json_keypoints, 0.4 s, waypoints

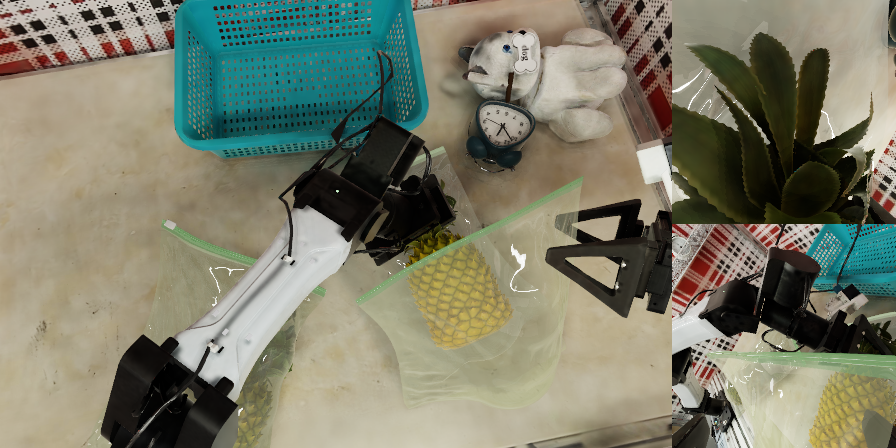R 272 -251 253, 49 82 -29, 48 -53 -70, 95. L 372 -162 56, 2 -59 -81, 19 -79 58, 80. Camera 156 -4 754, 33 -5 -94, -19 -98 -1
{"right": {"points": [212.9, -349.3, 287.5, 244.2, -220.2, 293.1, 299.7, -281.0, 213.4]}, "left": {"points": [370.0, -92.0, 153.2, 381.3, -202.0, 84.8, 362.6, -122.7, 27.1]}}

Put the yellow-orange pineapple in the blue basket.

{"right": {"points": [212.8, -349.2, 287.5, 243.9, -220.1, 293.3, 299.5, -280.7, 213.5]}, "left": {"points": [370.9, -99.4, 142.7, 383.4, -208.6, 73.4, 364.5, -129.2, 16.4]}}
